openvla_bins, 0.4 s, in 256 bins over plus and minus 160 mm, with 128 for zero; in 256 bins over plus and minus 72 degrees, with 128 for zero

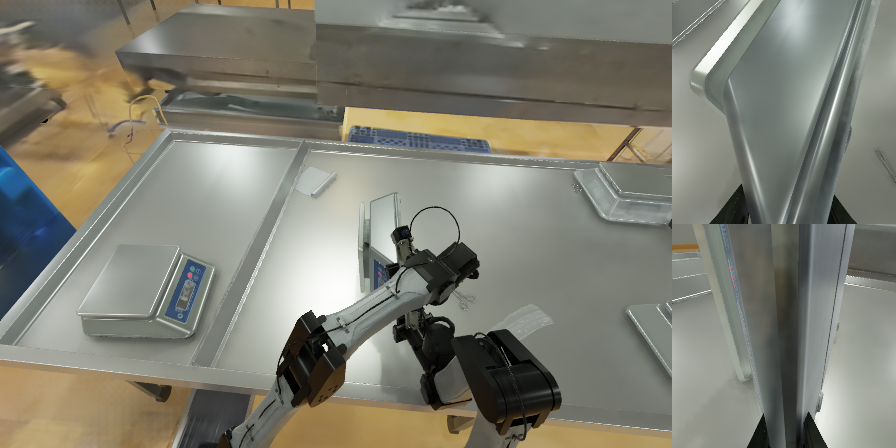R 170 214 838, -30 -58 76, 95 -27 17, 20. L 150 111 764, -20 -8 98, 96 -23 18, 44. Camera 851, 2 -67 -74

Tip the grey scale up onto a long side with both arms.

128 128 128 128 128 128 0 128 129 128 128 128 128 29
